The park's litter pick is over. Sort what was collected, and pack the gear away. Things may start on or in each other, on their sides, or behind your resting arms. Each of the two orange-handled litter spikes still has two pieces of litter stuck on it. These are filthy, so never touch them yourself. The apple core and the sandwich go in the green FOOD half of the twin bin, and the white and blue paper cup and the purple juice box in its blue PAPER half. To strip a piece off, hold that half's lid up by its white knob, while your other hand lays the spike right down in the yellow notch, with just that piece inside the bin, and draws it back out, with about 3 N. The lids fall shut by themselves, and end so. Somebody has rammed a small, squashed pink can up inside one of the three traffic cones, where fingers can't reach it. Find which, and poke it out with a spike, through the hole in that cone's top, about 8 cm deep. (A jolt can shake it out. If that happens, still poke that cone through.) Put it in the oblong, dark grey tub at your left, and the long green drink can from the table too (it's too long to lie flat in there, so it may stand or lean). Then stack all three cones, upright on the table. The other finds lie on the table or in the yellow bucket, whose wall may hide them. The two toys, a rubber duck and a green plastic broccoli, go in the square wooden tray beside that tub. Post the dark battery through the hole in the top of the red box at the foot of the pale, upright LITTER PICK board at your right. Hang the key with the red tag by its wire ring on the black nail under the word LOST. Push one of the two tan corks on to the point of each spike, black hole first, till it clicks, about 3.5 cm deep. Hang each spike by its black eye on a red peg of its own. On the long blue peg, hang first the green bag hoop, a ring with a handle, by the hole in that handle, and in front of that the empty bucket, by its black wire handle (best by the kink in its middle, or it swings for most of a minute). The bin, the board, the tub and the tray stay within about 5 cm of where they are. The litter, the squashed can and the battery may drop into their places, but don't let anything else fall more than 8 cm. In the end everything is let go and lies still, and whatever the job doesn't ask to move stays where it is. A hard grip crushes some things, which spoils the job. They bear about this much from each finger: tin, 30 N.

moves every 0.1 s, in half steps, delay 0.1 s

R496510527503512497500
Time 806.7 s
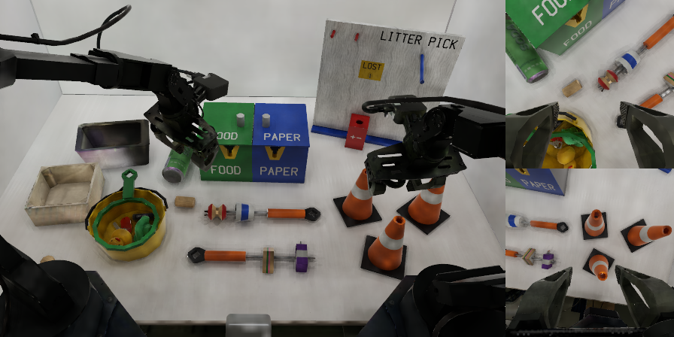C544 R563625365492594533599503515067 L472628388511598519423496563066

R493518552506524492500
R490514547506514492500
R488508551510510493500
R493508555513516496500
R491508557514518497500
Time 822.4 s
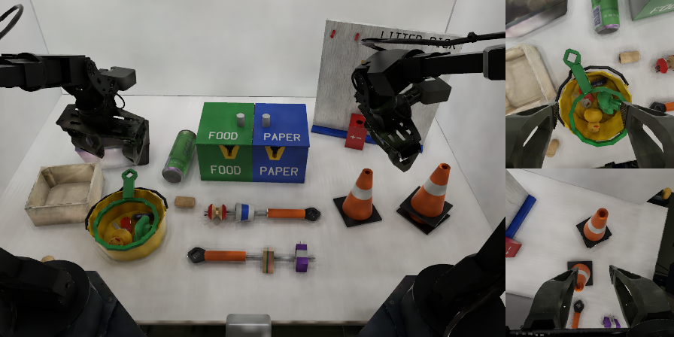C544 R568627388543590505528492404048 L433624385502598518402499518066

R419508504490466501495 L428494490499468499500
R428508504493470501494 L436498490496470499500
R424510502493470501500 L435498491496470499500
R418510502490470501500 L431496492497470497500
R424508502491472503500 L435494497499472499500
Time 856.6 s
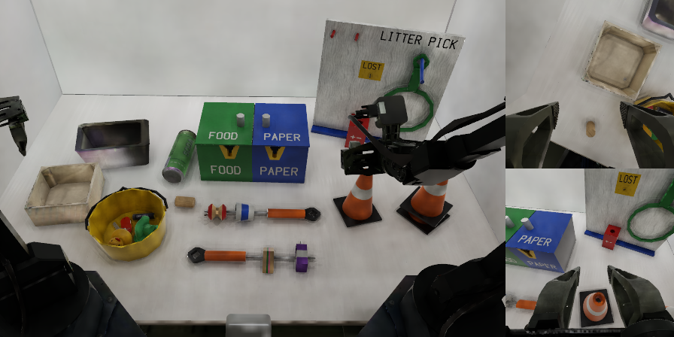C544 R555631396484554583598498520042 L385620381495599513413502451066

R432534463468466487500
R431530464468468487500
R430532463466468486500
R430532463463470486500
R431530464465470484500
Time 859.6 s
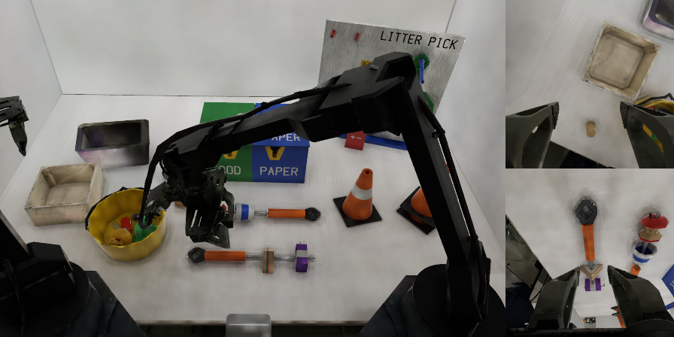C544 R490651361530595496511500599042 L385620381495599513413502451066

R487510493497492491500
R489510494497492491500
R489510491497492491500
R492508494497494494500
R494506494499494496500
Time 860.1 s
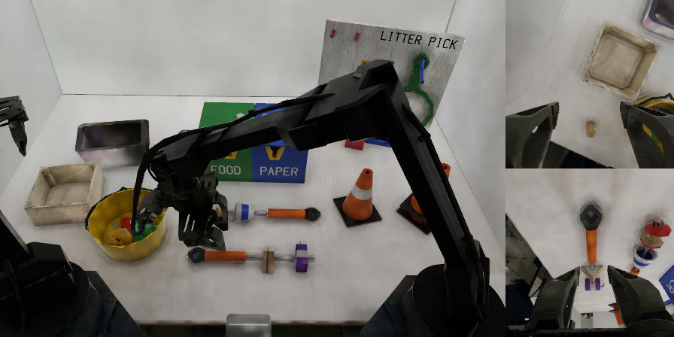C544 R488651360534594497508500600042 L385620381495599513413502451066

R497508497
R499506499
R499506499
R499506499
R499506499
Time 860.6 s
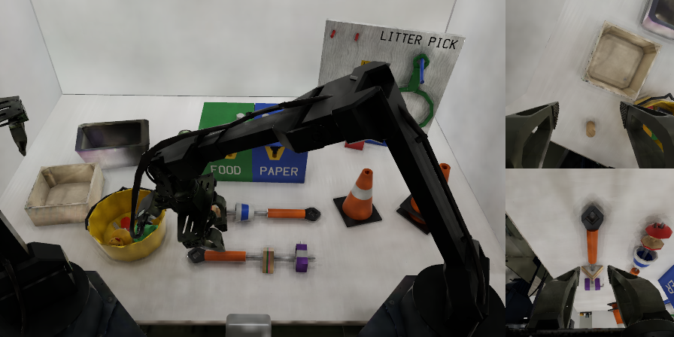C544 R487652360535593497506501600042 L385620381495599513413502451066

hold
hold
hold
hold
R508522500
R517540500499502499500
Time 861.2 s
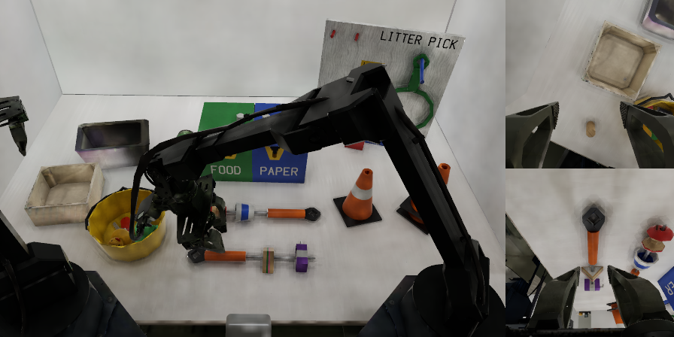C544 R487653360536593497505501600042 L385620381495599513413502451066

R517536500
R524538499
R524536502
R524536502499504496500
R523530503500504494500
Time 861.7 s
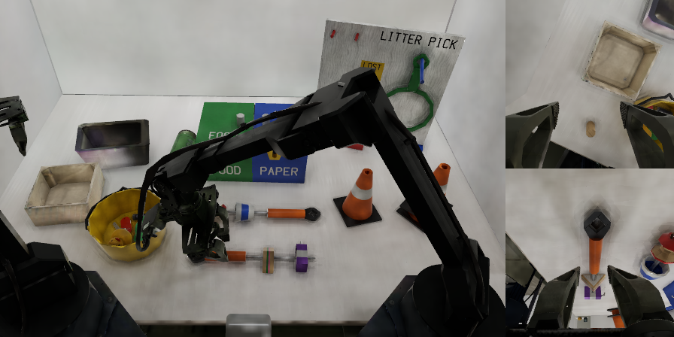C544 R489660359536593497504501600042 L385620381495599513413502451066

R523528503499504496500
R521524502
R520520503
R517514503
R516514502
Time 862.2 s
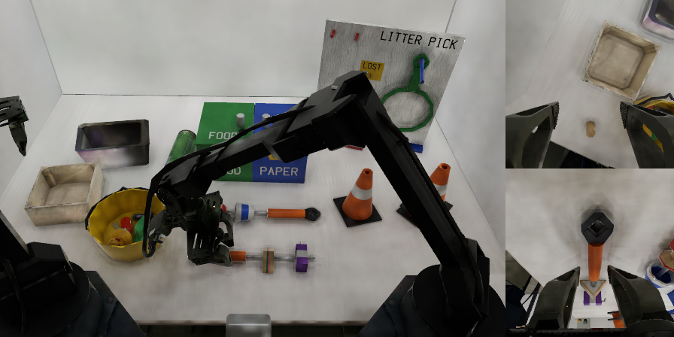C544 R490664359537593497504502600042 L385620381495599513413502451066

R517514500
R518516502
R518514502
R516510502
R516506502
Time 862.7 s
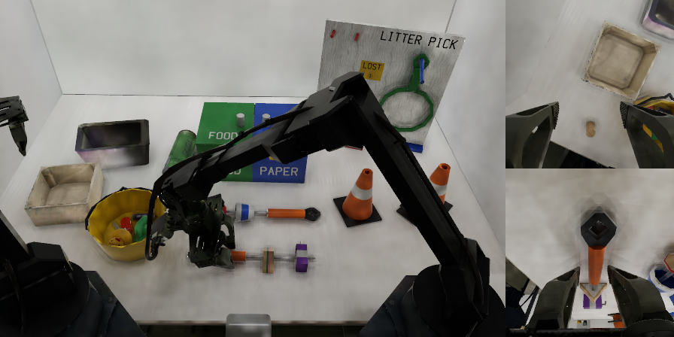C544 R491666359537593497504502600042 L385620381495599513413502451066

R516506502
R513504501
R514504503501506499460
R511504503501504499460
R506502500501502499472
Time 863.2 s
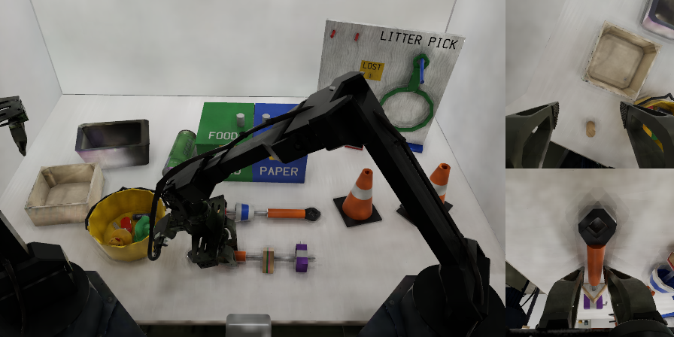C544 R492667360537593496506502600024 L385620381495599513413502451066

R503500500500502500481
R503500500500502500481
R503500500500500500481
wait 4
R504470501 L516500507504510499500
R506440503 L531502514507520496500
R503416506 L542500517511526494500
R499418510500486506490 L558500522513534493500
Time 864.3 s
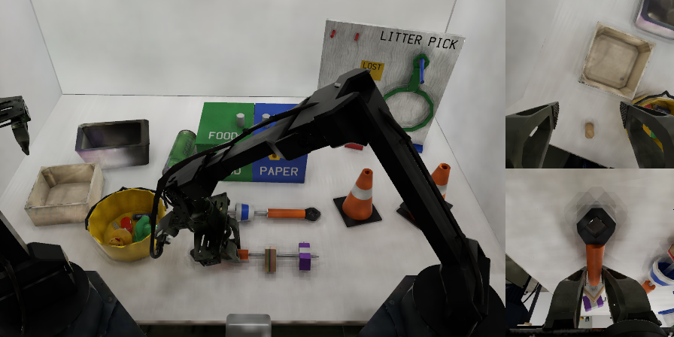C544 R494661360539592496507502600020 L388620383498599517409505458066

R501434510497472508490 L566500524516540493500
R503448509496462510490 L571500529517542492473
R503456509497460511490 L573500529517542492473
R503460509497458511490 L573500529517542489484
R503460511497456511490 L573500529516542490500
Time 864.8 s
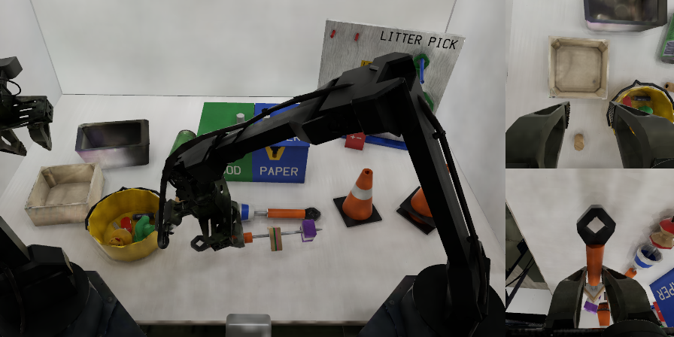C544 R496652362535594502481505598020 L401620388511596527401514490040

R503464509497460508490 L578500527514536492500
R503466509499466510490 L585500532513530493500
R501470507499470507490 L583500530510526493500
R503470509499472507490 L582500529510526493500
R503472509500472506490 L582502529509524494500
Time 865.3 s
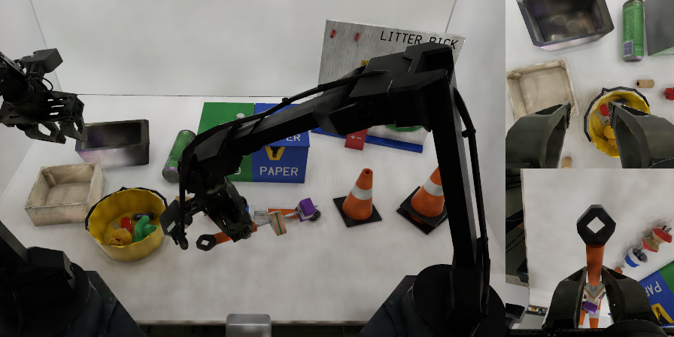C544 R498648363530595507458506591020 L415619395521592532402518512040

R503474509500472506490 L583506530509524494500
R500480506500480506490 L563506522504518496500
R500476506500480506490 L561506522504518496500
R504476507500478506490 L566504527506520494500
R504472510503474506490 L580500536510524496500
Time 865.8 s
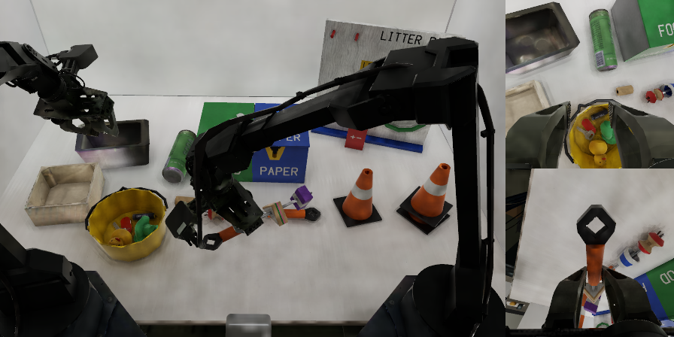C544 R499645364526596511442506582020 L429620400529590533406520527040

R503478509501480504490 L562498529507518496500
R501478507501480504490 L562496529507518496500
R503480506501476504490 L566496533510518496500
R504476507501472504490 L582496537511524494500
R503480506501480504490 L563496527507520496500
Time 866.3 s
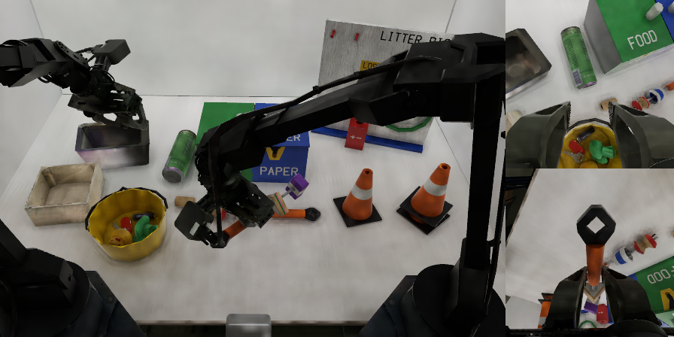C544 R500642365522596516429505570020 L444620406536587533411521541040

R503480506501480504490 L561496527507518496500
R503478509503476503490 L568498532509518494500
R504476507503472503490 L583498536510524496500
R503482506501480501490 L563496524507518496500
R501480507501480504490 L561498527509518497500
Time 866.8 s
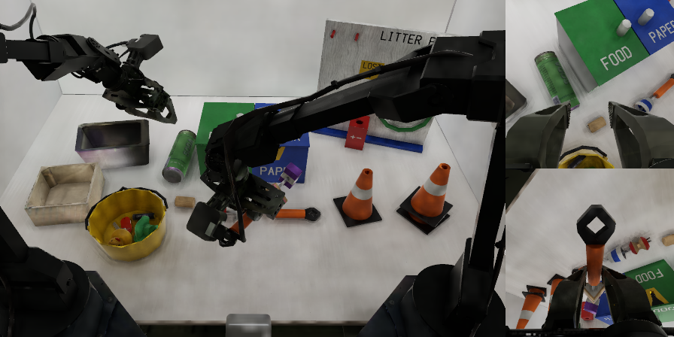C544 R502639367518596520418503557020 L458621412543584532419521555040

R504480507503478503490 L568498532510520496500
R506476509503474503490 L580498536511522494500
R504482507501480501490 L565498523507518496500
R504480507503480503490 L563502524507518496500
R506480506504474501490 L569504530509522494500
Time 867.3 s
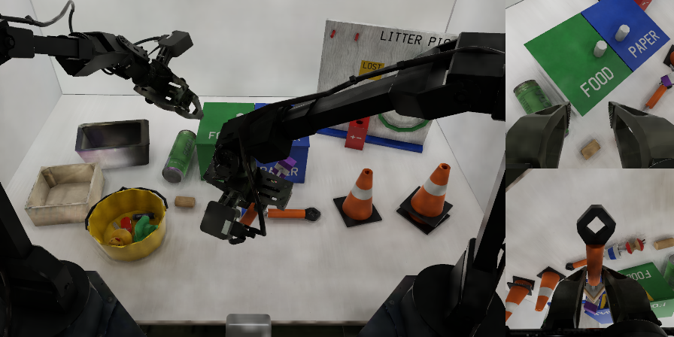C544 R503636368514596523409503542020 L471622418550581530428519567040

R504478507504472501490 L576506532510526493500
R507474510504466501490 L579506529511534492500
R510470513507462501490 L576506529513540493500
R510468513508458500490 L573510529514542492500
R510470513508458500490 L576512526516542490500
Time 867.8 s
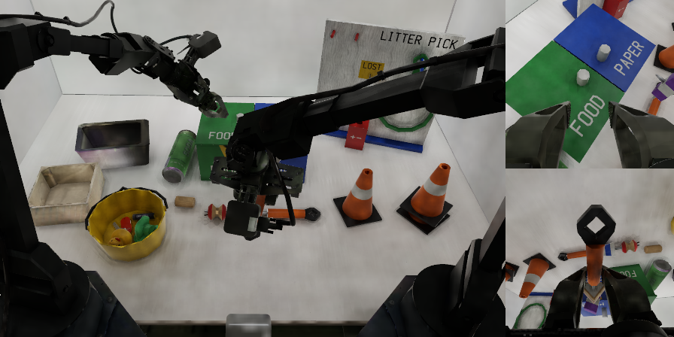C544 R505632369507595529402502520020 L484625424558578523446516583040

R507480507506472500490 L554504517510528493500
R503490506504488501490 L548504514509524492500
R499496501 L548504514511526492500
R499496501 L547504516511526492500
R499496501 L537500509507518493500
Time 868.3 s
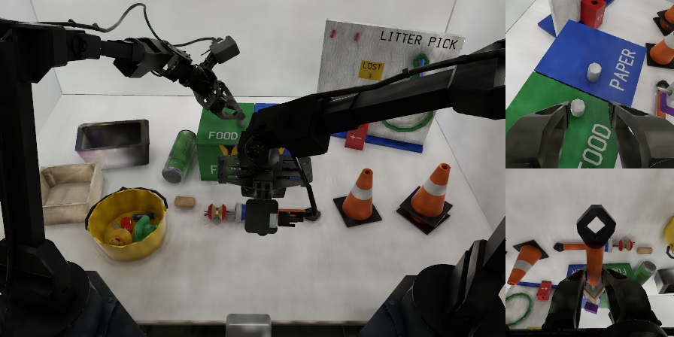C544 R506629370503595533400501506020 L495630429567573515468510594040

R499496501 L532496507507514493500
R497496503 L530494507507514493500
R499498501 L530494507507514493500
L527492504507512493500
L525492503506510494500
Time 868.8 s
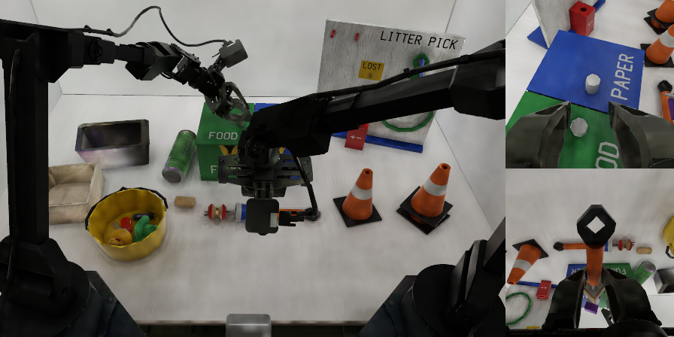C544 R506628370503594533400501505020 L499632430570571511477507597040

L523492503506510494500
L521490504506508494500
L523490503506508494500
L521490502506508494500
L517488500504506496500
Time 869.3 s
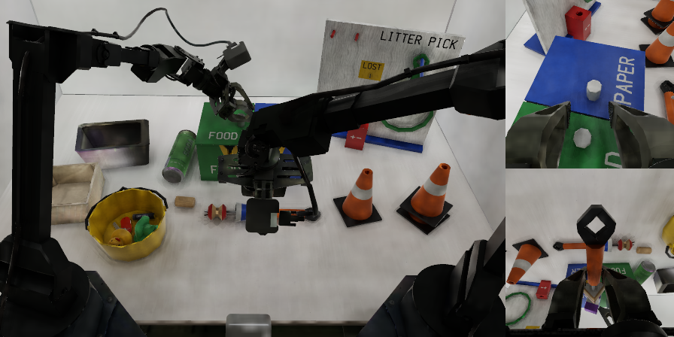C544 R506628370502594533400501505020 L501633431572569510482505598040

L514486500503504497500
L513486499
L510486499
L510486499
L510486499
L507488499
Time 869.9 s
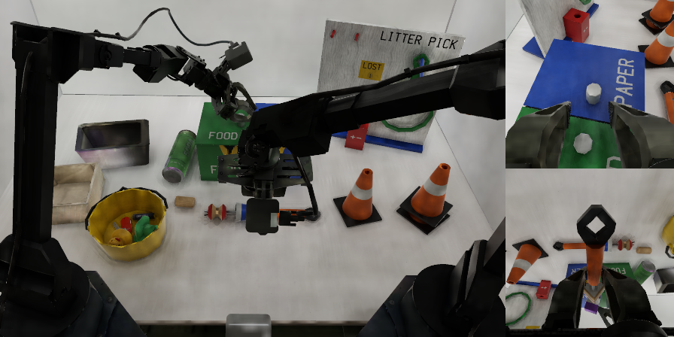C544 R506628370502594533400501505020 L502633432572568509484504599040

L506490500
L503490500
L500494503
L500494500
L500494500
L500494500
L500494500
L500494500
hold
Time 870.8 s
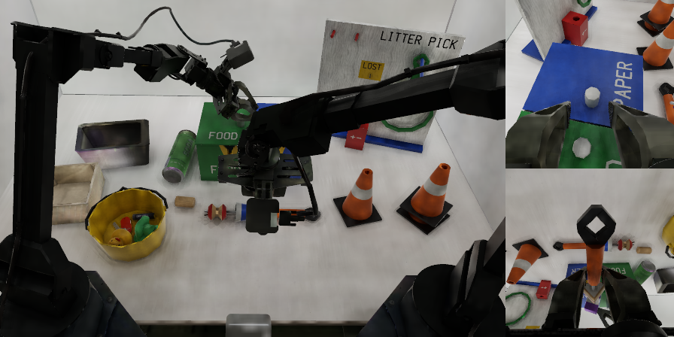C544 R506628370502594533400501505020 L503632431573568509484504599040

hold
hold
hold
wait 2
L520520503
L541540505
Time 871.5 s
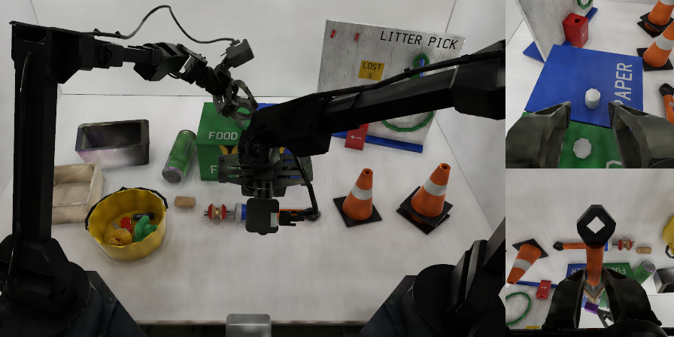C544 R506628370502594533400501505020 L503631432573568510484503599040

L547548505
L540550503
L520536503
L504526504
L500520503
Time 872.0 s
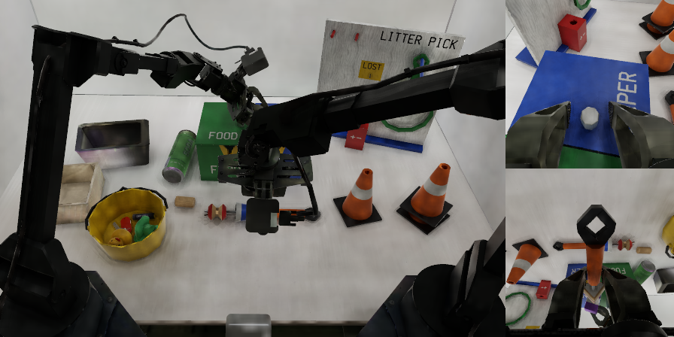C544 R506628370502594533400501505020 L511636432573567509485503599040

L499516504
L500518503497500500494
L499518501497500500494
L497512503499500501487
L497506503499500501487
L497504503500500500487
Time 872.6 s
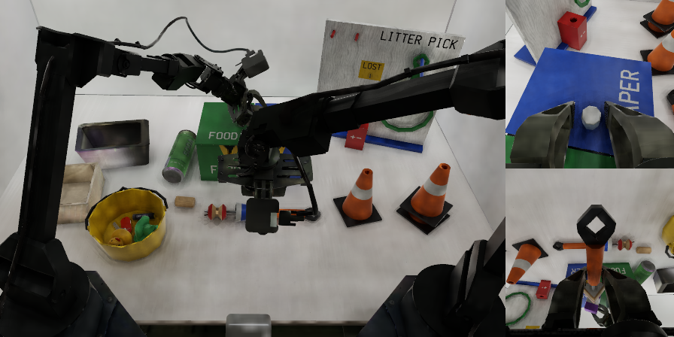C544 R506628370502594533400501505020 L511638432573568509485503599028

L497502500500500500487
L497500503500498500488
L499500504500498500489
L497502503500498500494
L497502503500498500494
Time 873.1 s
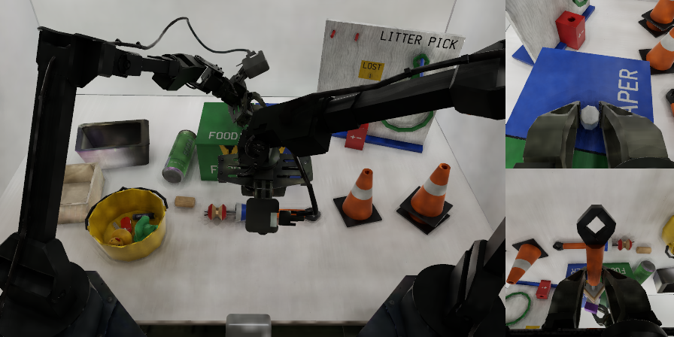C544 R506628370502594533400501505020 L511638432573568508486504599019

L506478503501498516494
L513454501500498531504
L525434503504498541500
L538418504508500542500
L555416502508502542500
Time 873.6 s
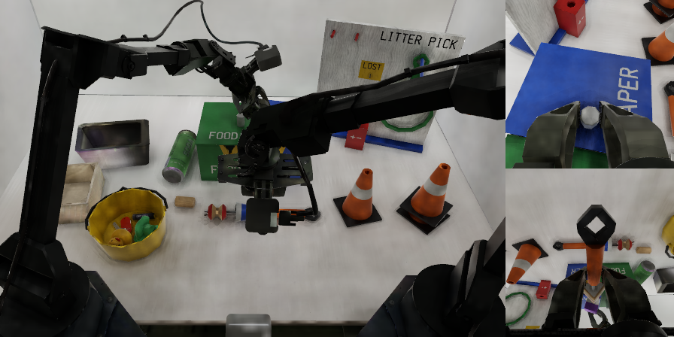C544 R506628370502594533400501505020 L512635432558581506484504599019

L565416500510504541500
L548444500508502526500
L524472502506502511500
L510486501
L508488500
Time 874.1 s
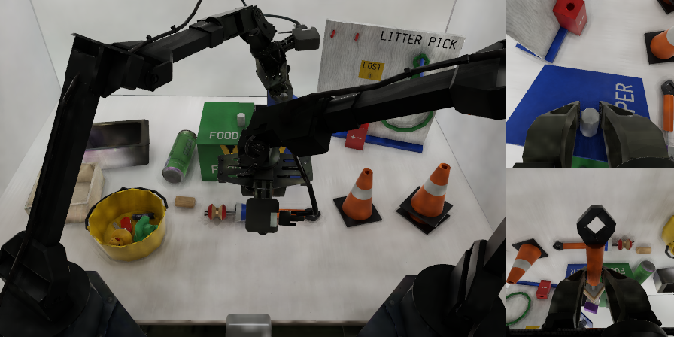C544 R506628370502594533400501505020 L520624432540591508486497599019

L507486501
L507488501
L507488501
L504492501
L506490500
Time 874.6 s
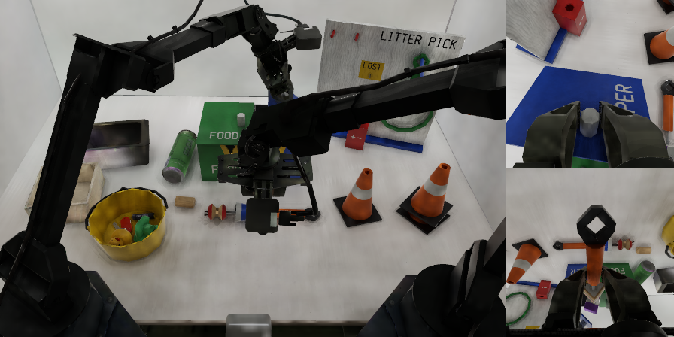C544 R506628370502594533400501505020 L520624432539592508486497599019

L503494500
L503494500
L500494500
R500502528
R501502561 L501494501
R502504576
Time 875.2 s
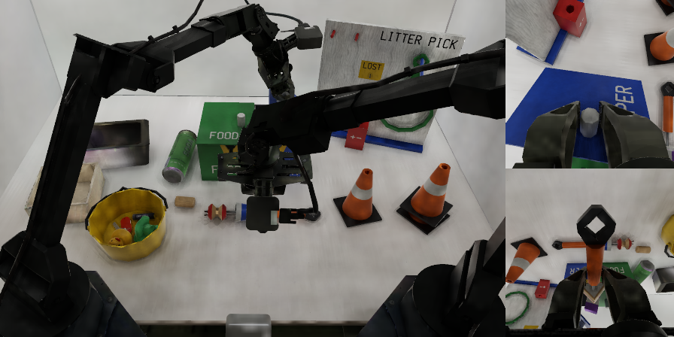C544 R506628373502594533400501504020 L521623432540591509486497599019

R508510582500502497490 L500496500
R507516581
R507518569
R517534545
R528554520
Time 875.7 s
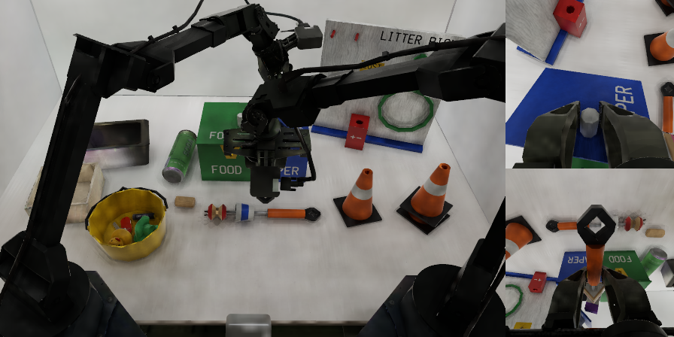C544 R508630390502594534400501505020 L521623432540591509486497599019

R528564506
R530568496
R523566494
R516560493
R513556493
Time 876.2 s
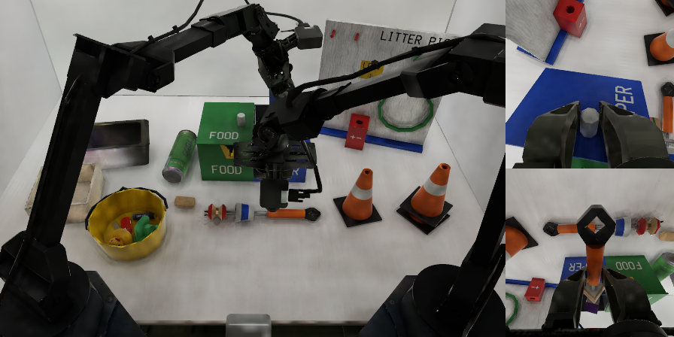C544 R511640392501594535400500504020 L521623432540591509486497599019

R511556492
R509540492
R504526490
R504516490
R504514490
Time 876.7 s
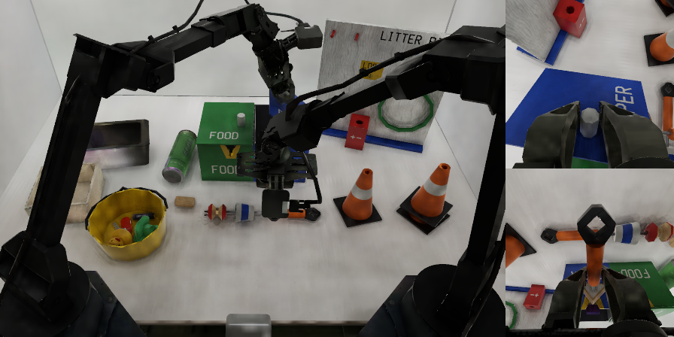C544 R512646392502594535400500505020 L521623432540591509486497599019

R503514480
R503512469
R500508463
R500504463
R502498462
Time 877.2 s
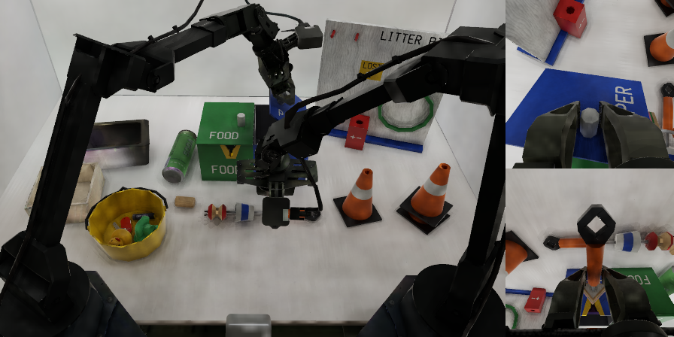C544 R513648388503594533400502505020 L521623432540591509486497599019

R499498456
R499496450
R497496452
R500498458
R503498472
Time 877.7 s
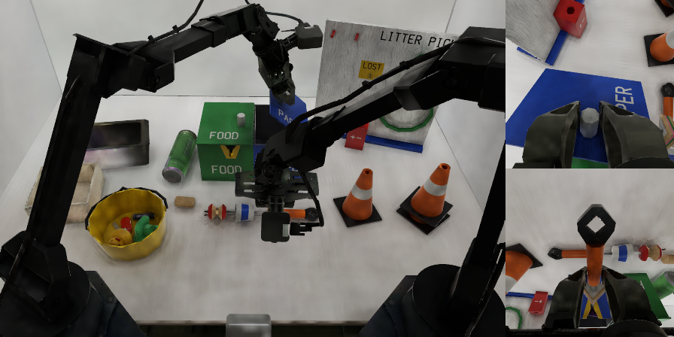C544 R512648380503594534400501505020 L521623432540591509486497599019

R504498476
R503498477
R503498475
R502498479
R504498482
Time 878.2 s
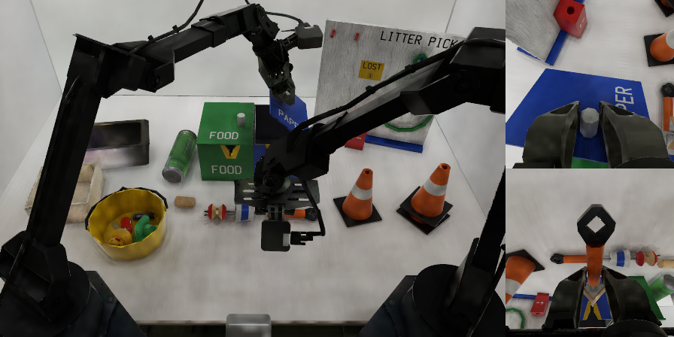C544 R512648376503594534400501504020 L521623432540591509486497599019

R503498483
R504500482
R504500482
R503500486
R503500492
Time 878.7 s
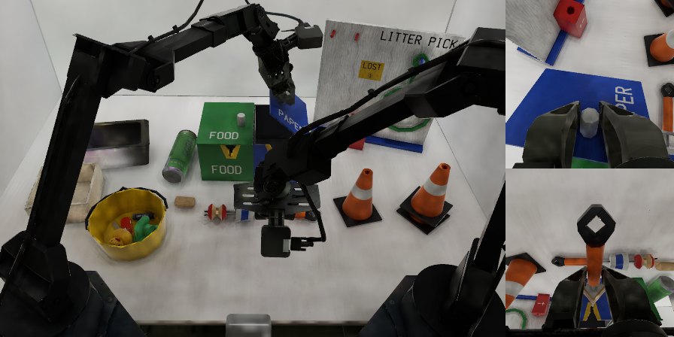C544 R512648373503594534400501504020 L521623432540591509486497599019

R504500496
R504500496
R506500494
R506500494
R504498496
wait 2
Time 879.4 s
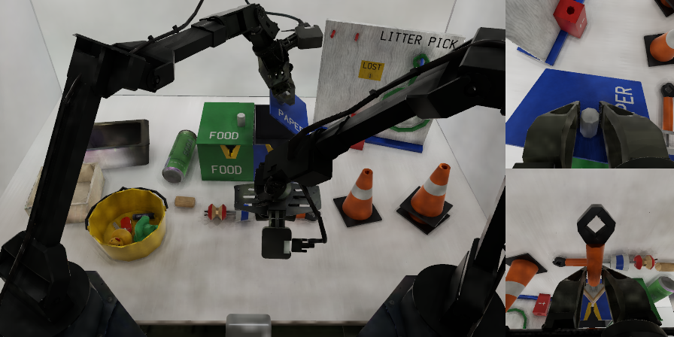C544 R512648372503594534400501504020 L521623432540591509486497599019

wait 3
L479516501500500483500
L460532503499500467500
L450552504497498458500
L446566508496494456500
L452574508495494460500
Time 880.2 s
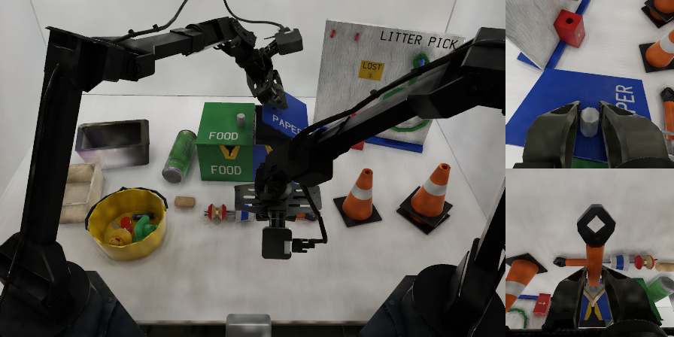C544 R512648372503594534400502504020 L517627431560579509488498599019

L456580507493494462500
L466568505492494477500
L472562505489492491500
R509476483 L476552504490494501517
R513452468500498497490 L477552506490494504517
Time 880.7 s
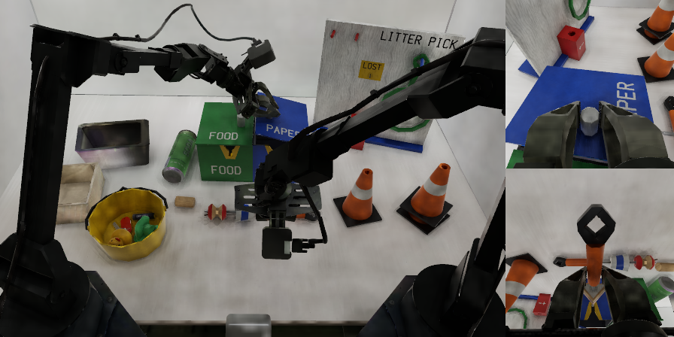C544 R512647372503594534400502505020 L514631432573567510487499599021

R512446463 L479552504490496504512
R502436462500500497490 L456520495491500503500
R495426460499504496490 L434480490493502504500
R478438474497500497490 L429450497499516507500
R462452493 L439434504503530509500
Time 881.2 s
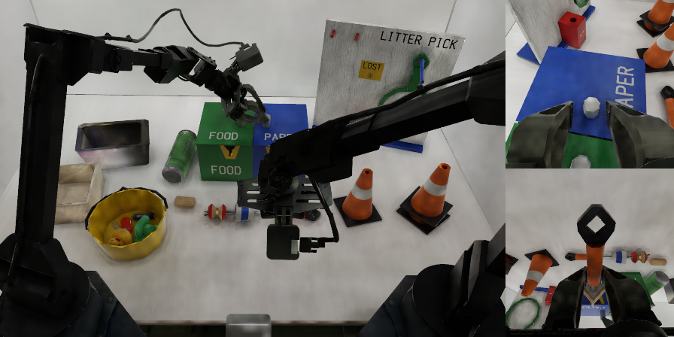C544 R514635363506594533400504506020 L505632431572569507487504599035

R439470515500496503490 L458448505503536509500
R423480528 L466462505503536509500
R426490528 L473482507501530507500
R429496528501498501490 L477504506501528507500
R433498526 L476516507503526506500
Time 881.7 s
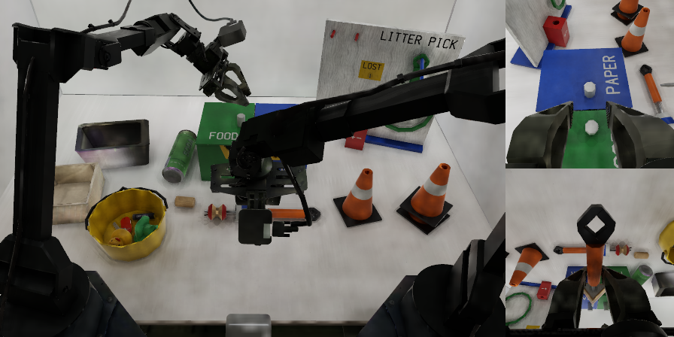C544 R503629366504594533400503505020 L497622432568573491509503600035

R438500525501498501490 L479522507503524506500
R448500524 L482520507503518506500
R460500517 L489516506501512504500
R477498511 L489518506500512503505
R486500506 L486522506500514503505
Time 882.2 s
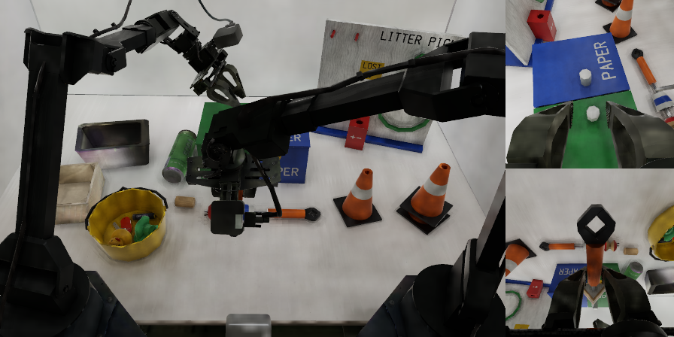C544 R494629370504594534400503505020 L493625433564575483523503597036

R487498504 L486524506501516504500
R489498506 L487524504500514503500
R489498506 L489518506501510501500
R493500504 L491518506500510503500
L491516506501510501500
